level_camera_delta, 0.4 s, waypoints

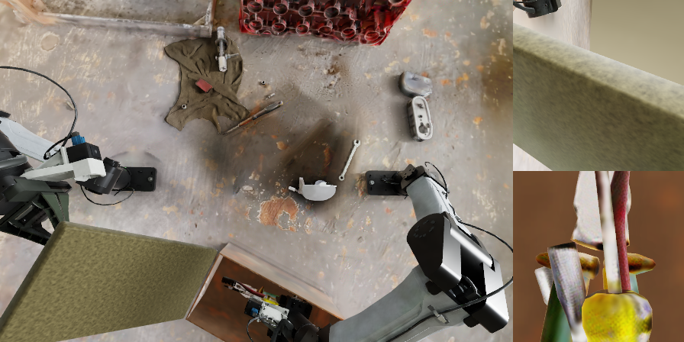R 40 663 -242, -35 94 5, 40 10 91, 43. L -269 339 -43, 68 6 -73, 4 -100 -4, 0. Camera 715, -2 99 16, 100 2 0

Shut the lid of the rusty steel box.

R502350512504489514501 L500500500
